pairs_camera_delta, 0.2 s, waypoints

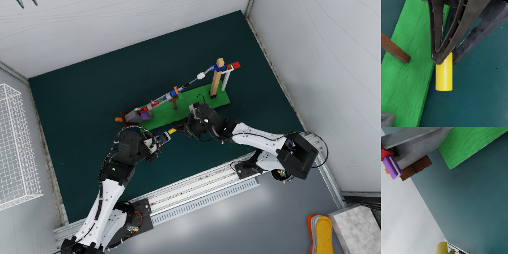R -55 6 990, -85 9 52, 48 53 70, 16. L -123 49 949, 53 -36 77, 52 86 5, 41. Camera 1093, 0 -25 -97

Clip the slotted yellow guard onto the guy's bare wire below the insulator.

R: position x=-1 y=+2 z=-7 rotation rx=+1.0 ry=-2.3 rz=-0.4 grip=-16 | L: position x=+0 y=+0 z=+0 rotation rx=-0.1 ry=+0.0 rz=+0.0 grip=-1
